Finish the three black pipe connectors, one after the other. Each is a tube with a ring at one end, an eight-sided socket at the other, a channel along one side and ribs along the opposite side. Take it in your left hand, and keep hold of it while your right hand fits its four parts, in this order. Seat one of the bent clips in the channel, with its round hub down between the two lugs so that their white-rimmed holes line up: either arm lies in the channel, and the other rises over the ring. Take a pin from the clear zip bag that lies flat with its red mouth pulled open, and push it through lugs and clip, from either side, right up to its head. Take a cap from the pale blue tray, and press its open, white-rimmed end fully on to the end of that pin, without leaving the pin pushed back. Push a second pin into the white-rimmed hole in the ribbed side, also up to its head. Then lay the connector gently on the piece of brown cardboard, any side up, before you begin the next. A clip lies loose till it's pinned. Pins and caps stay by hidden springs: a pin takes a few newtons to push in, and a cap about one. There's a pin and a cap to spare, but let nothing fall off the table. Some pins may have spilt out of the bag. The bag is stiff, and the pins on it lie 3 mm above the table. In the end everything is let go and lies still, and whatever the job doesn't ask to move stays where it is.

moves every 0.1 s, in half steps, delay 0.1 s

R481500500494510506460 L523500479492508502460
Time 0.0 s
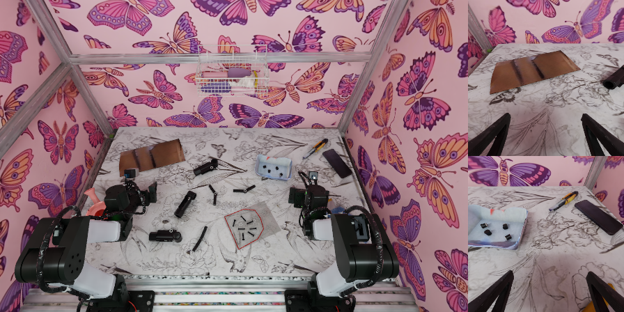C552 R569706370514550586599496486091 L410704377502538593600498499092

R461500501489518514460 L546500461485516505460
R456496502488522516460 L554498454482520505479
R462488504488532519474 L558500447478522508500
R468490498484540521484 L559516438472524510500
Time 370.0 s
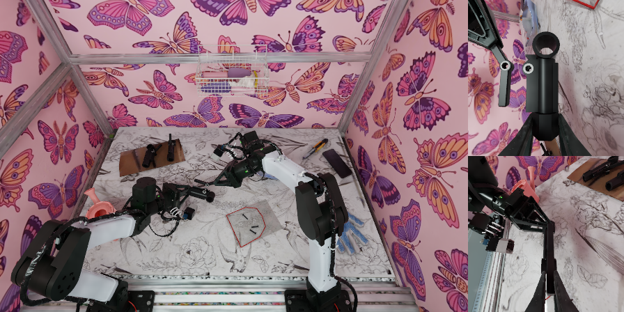C552 R483684365418555488517544588008 L455697370563542565482590460030

R492516497
R492516497
R492516497
R494516498
R494514498
R496512500
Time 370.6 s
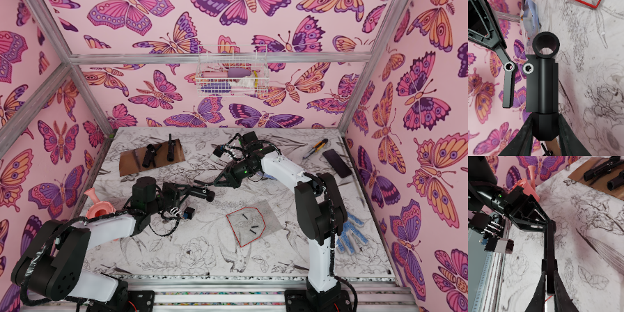C552 R482685364418555487516544588008 L455696370563542565482590460030

R497510501
R497510501
R497510501
R496510500
R497510501
R497508501
R497506501
R497506501
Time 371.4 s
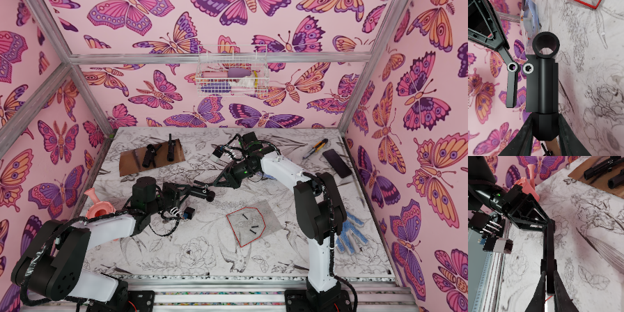C552 R482686364418556487516545588008 L455696370564542565482590460030

R497506501
R497504501
hold
hold
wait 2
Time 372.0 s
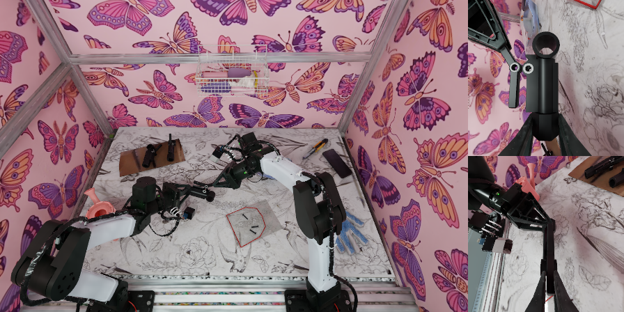C552 R482686364418556486516545588008 L455696370564542565482590460030

hold
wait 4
R498506496
R493512493498500499493
R492514490
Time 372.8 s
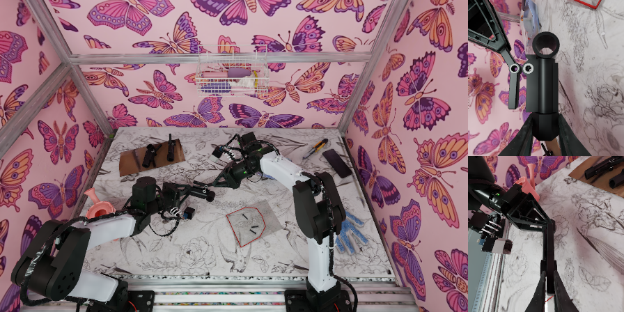C552 R481686364418556486516545588008 L455696370564542565482590460030

R494520491497500498493
R498526492
R501532491496500495493
R502532489496500495493
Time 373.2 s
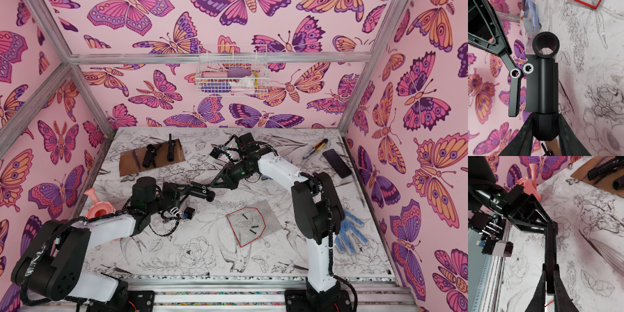C552 R480687364418555486515545588008 L455696370564542565482590460030

R504526491496500495493
R504524491496500495493
R504522491496500495493
R504522491496500495493
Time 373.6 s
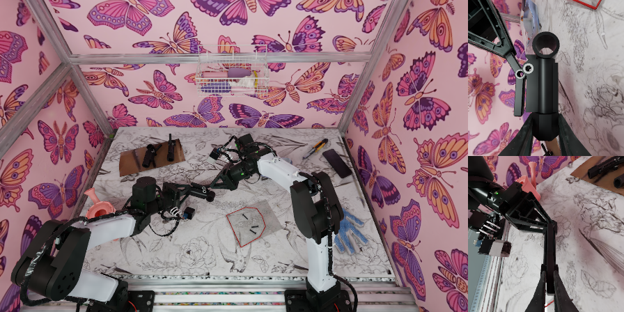C552 R479688364418555485515545588008 L455696370564542565482590460030

R505520492
R505518492
R505516492
R505516492
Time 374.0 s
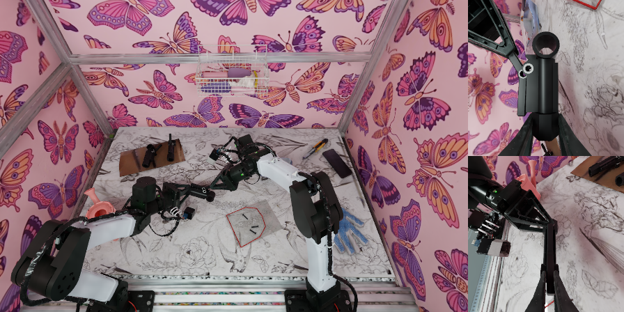C552 R479688363418556485515545588008 L455696370564542565482590460030

R507514493
R506514494
R506512494
R504512493
R506512494
R506512494
R506512494
R504512493
R506512494
R503508495
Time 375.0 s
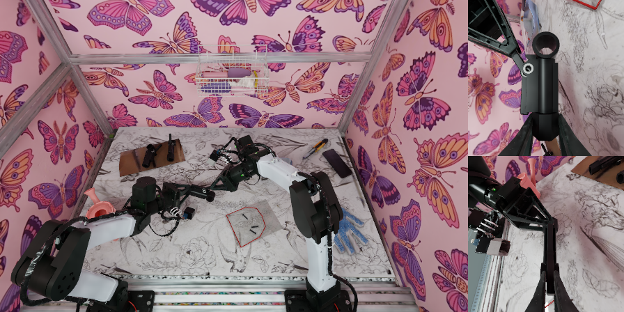C552 R480689363419556485515546587008 L455696370564542565482590460030

R502508497
R504508498
R504508498
R504508498
R502508497
R504508498
R502506497
R502508497
R504508498
R503510495
R504514493
R504514493
R504510493
R503508495
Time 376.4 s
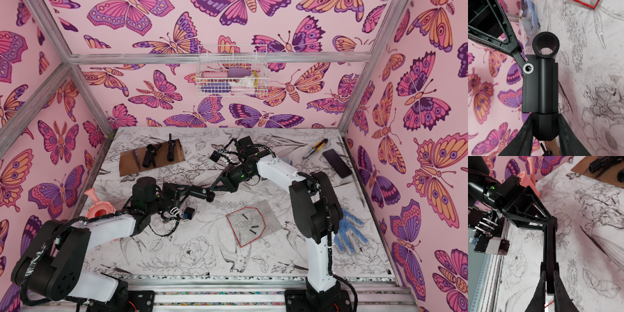C552 R480690363419556485515546588008 L454697370563542565482589459030

R503506495
R503506495
R503506495
R503506495
R503506495
R503506495
R503506495
R503506495
R503504495 L502496501
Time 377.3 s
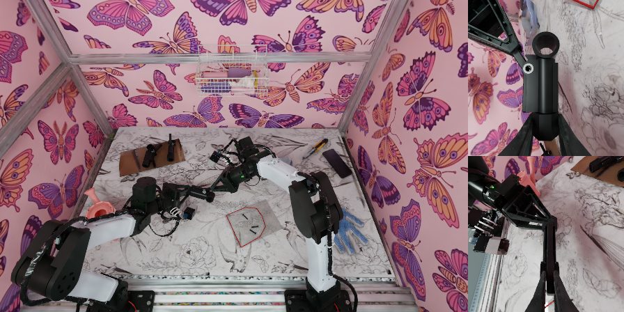C552 R480691363419556485515546588008 L454697369563543565481589459030

R502502497 L502494501
L502494501
L502494501
L502494501
L502494501
L502494501
R501498498498500499533 L502494501
R501500498498500499533 L503494499
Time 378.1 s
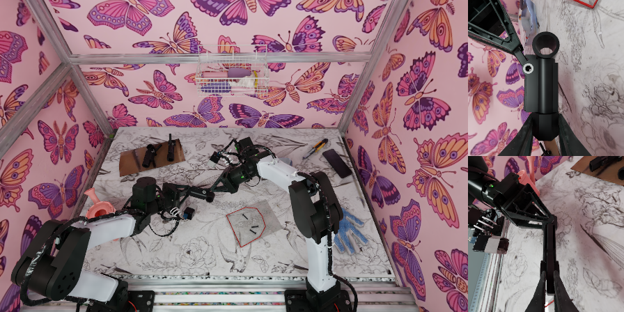C552 R480691362419556485515546587012 L454697370563543565482589459030

R500498500500500500524
R498492503 L498514492493500503490
R498490506 L495522490489498502490
R497488508 L495526490488498504490
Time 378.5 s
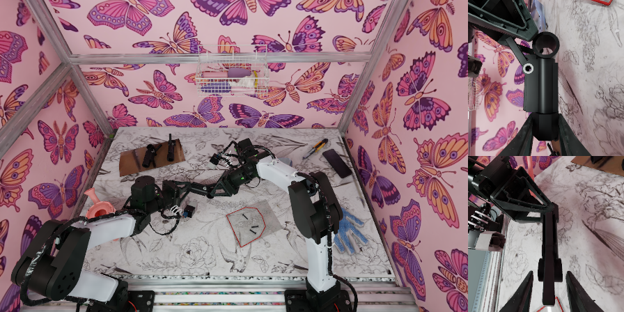C552 R481693361420558483517548586040 L455693371565536567484592465030

R497486508504500505500 L493528488485498505490
R496486507504500505500 L494530487485498505490
R512468515504500505500 L494532487485498505490
R528448523503500507500 L494532487485498505490
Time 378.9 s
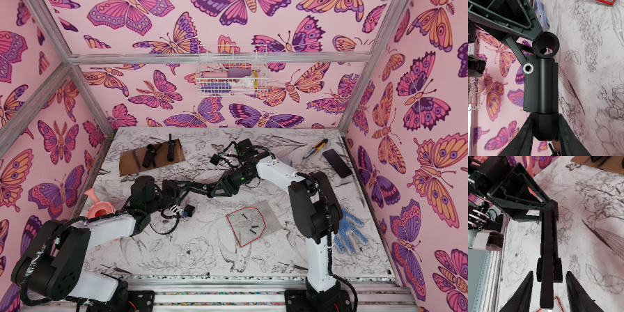C552 R481693361421559483517548586040 L456692372565536567484593466030

R546434525507498504500 L493532486485498505490
R555420528511496505500 L493534486484498506490
R561448501519490496476 L493534486484498506490
R562476471523484486476 L493534486484498506490
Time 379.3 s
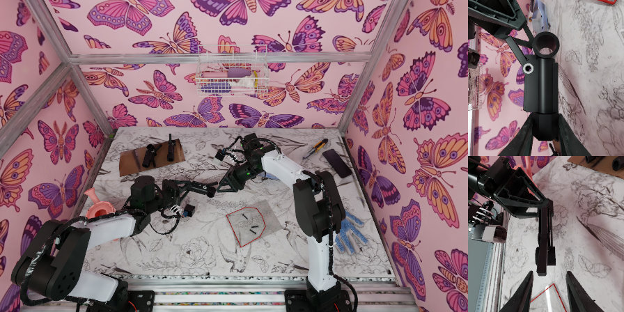C552 R487689363422561484518547587035 L456692372565535567484593467030

R552488464523484486487 L493534486484498506490
R551502457526482481500 L493534486484498506490
R556512460530482476500 L493534486484498506490
R552512467527484480500 L493534486484498506490
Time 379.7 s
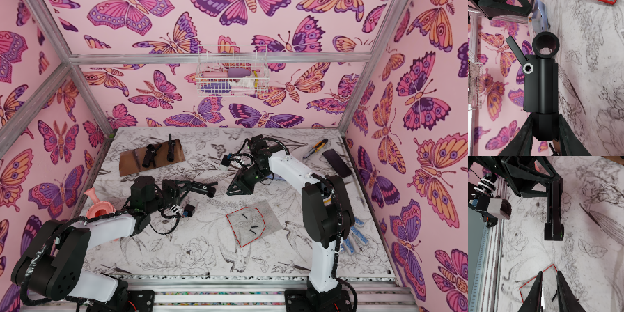C552 R496690357430569483515538591017 L456692372565535567484593466030

R554512468528484478500 L496520495491486506490
R554514468531482477500 L498504506500474507490
R546510473527486480500 L500494512504472505490
R549512472530484479500 L493484522509464504490
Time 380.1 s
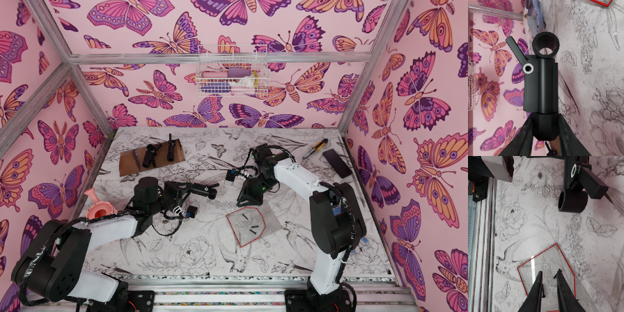C552 R505695349442580485512527596017 L457694371561539569483591463030

R552514471532482476500 L488476530514458504490
R544514476529484481500 L489474528517462504490
R545514479532484480500 L488466533519458503490
R548516481534484477500 L487460539522454502490
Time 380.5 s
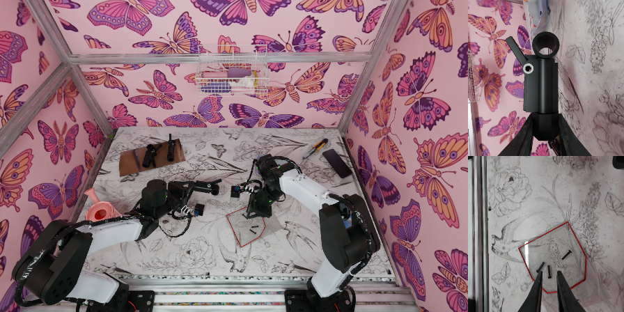C552 R513699342455588488506516598017 L457692372550538578485592465030

R541514484529486481500 L489464536519460503490
R537520490532486480500 L490460541521456501490
R535528497532486480500 L488456545522450502490
R517536514526488486500 L491452547527444503490
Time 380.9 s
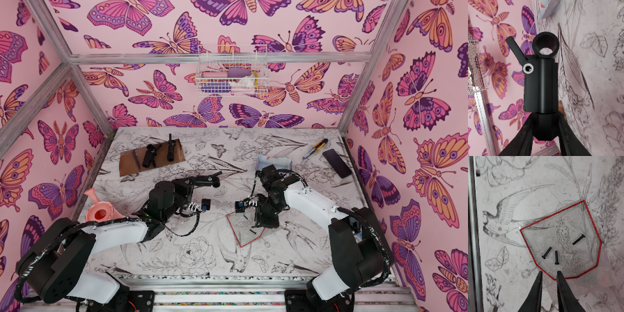C552 R520704335468594495499506600017 L458688375536532587488595470030

R497534538520494494500 L490448546528442501490
R485516550518498502500 L482448546529438502490
R484508540514500504500 L479446544529438502490
R488496526511500505500 L480448539528440501490
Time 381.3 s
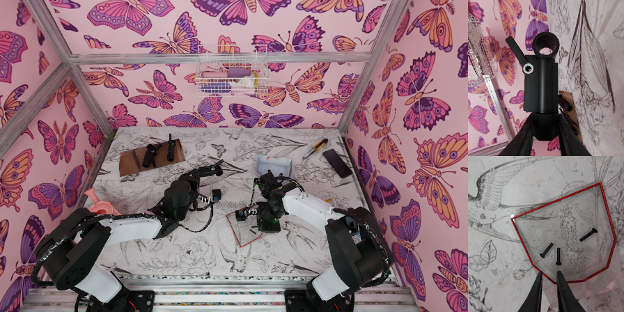C552 R522710336474597499495499600017 L460682380515523596490597478030

R490494520508500505500 L479452532525446502490
R490494515506500506500 L479460525522452502490
R490492515504500505500 L479472515516464501490
R491492513504500505500 L481478511513470501490
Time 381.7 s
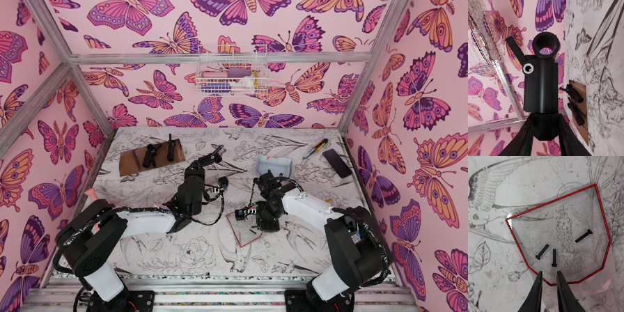C552 R522710337474597501495497600017 L459676384495512599492599487030

R491492513504500505500 L484480511512472503490
R491492513504500505500 L491478513512472503490
R491492513504500505500 L494482510511476502490
R491492513504500505500 L493484507511478502490
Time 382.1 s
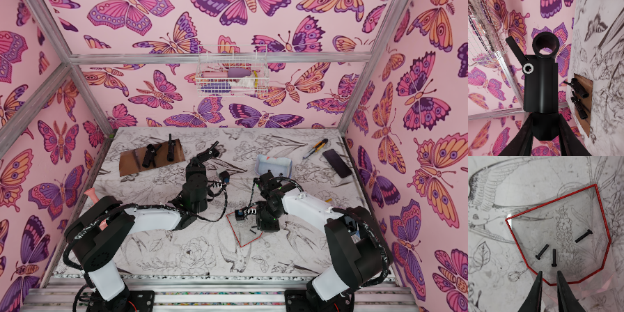C552 R522710337474597501495497600017 L458674386484507598493599491030

R491492513504502505500 L491488506508480503490
R491492513504502505500 L494492506508482503490
R492494512 L495492504505486503490
R494494510 L496496502503488502490
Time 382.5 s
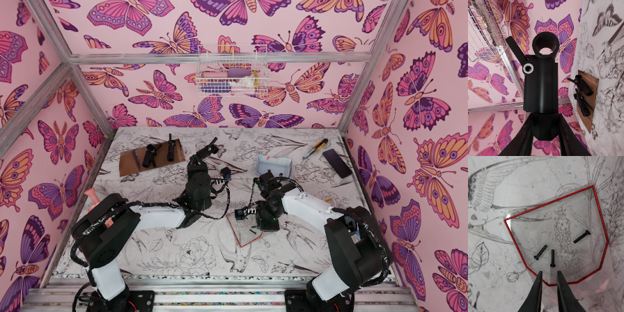C552 R521710338474596502495496600017 L458672386478504597492600494030

R495494508 L497498501503490502490
R496494507 L497500501502492501490
R496494507 L497502501502494501490
R496494507 L497502501502494501490
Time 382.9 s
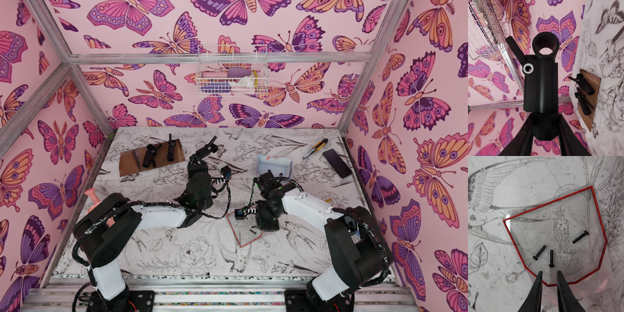C552 R521710338474596503495496600017 L458671386476503597493600495030

R496494507 L497502501502494501490
R496494507 L497502501502494501490
R496494507 L497504501501494503490
R496494507 L497504501501494503490
R494494506
R495494504
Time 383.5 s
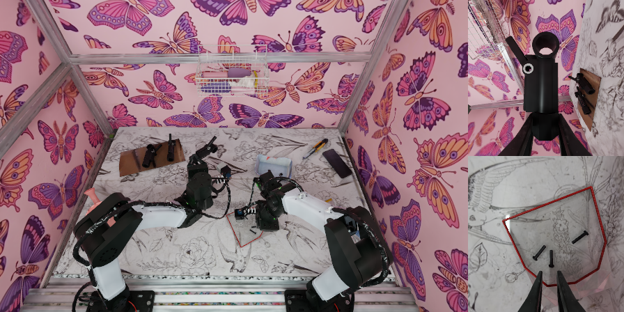C552 R521710338473596503495495600017 L457671386475503597492600495030

R495496504
R496496502
R496496502
R496496502
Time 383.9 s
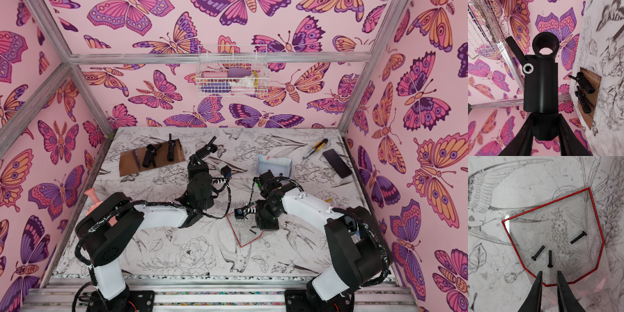C552 R521709338473596503495495600017 L457671386474502596492600495030

R496496502
R497496501
R497498501
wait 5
R499508502496500500500
